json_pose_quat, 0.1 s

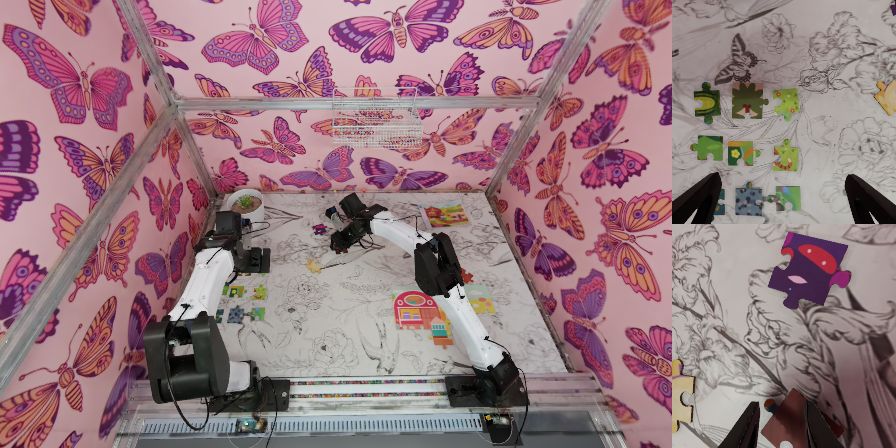R 469 74 19, 16 47 -87, 67 -70 -25, 35. L 320 332 141, 42 0 -91, 0 -100 0, 92. Camera -137 90 879, 63 -1 -77, -2 -100 0
{"right": {"position": [0.469, 0.074, 0.019], "rotation": [0.198, -0.906, -0.336, -0.164], "gripper": 0.035}, "left": {"position": [0.320, 0.332, 0.141], "rotation": [0.001, 0.977, 0.000, 0.214], "gripper": 0.092}}

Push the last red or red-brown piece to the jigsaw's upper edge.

{"right": {"position": [0.459, 0.057, 0.015], "rotation": [0.190, -0.911, -0.334, -0.153], "gripper": 0.036}, "left": {"rotation": [0.001, 0.977, 0.000, 0.213]}}
